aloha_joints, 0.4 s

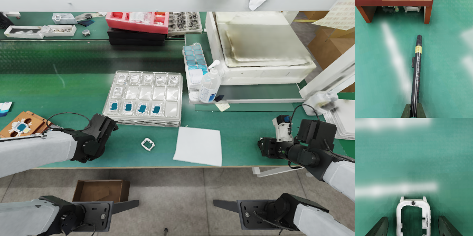R joints -18 65 18 -15 -7 -12, 228 -360 17, 48 -2 -88, -7 -100 -1, 59. L joints -19 89 28 -24 -49 -83, 233 365 25, 29 70 -66, 92 -39 0, 8. Camera 57 -4 565, 47 -1 -88, -1 -100 0
[-0.323, 1.555, 0.492, -0.422, -0.851, -1.455, 0.09, -0.308, 1.134, 0.310, -0.255, -0.121, -0.205, 0.64]

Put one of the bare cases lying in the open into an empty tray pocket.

[-0.297, 1.554, 0.483, -0.416, -0.858, -1.433, 0.00, -0.311, 1.134, 0.307, -0.254, -0.121, -0.208, 0.63]
